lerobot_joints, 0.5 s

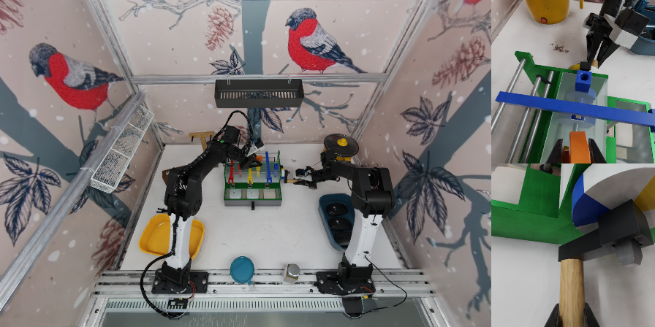R joints -2 118 77 -31 -48 -91, 426 -188 48, 21 75 -63, 95 -1 31, 18. L joints -22 123 108 -40 45 45, 445 2 170, 11 -81 -58, -99 -14 1, 22. Camera -150 55 848, 66 1 -75, 0 -100 -1
{"right_j1.pos": -1.5, "right_j2.pos": 118.4, "right_j3.pos": 77.2, "right_j4.pos": -31.4, "right_j5.pos": -48.3, "right_j6.pos": -91.3, "right_grip.pos": 19, "left_j1.pos": -22.0, "left_j2.pos": 122.9, "left_j3.pos": 108.2, "left_j4.pos": -40.2, "left_j5.pos": 45.3, "left_j6.pos": 45.3, "left_grip.pos": 23}

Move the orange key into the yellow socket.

{"right_j1.pos": -1.3, "right_j2.pos": 120.0, "right_j3.pos": 79.1, "right_j4.pos": -30.0, "right_j5.pos": -47.3, "right_j6.pos": -91.5, "right_grip.pos": 5, "left_j1.pos": -22.0, "left_j2.pos": 122.9, "left_j3.pos": 108.7, "left_j4.pos": -40.1, "left_j5.pos": 45.5, "left_j6.pos": 45.3, "left_grip.pos": 23}
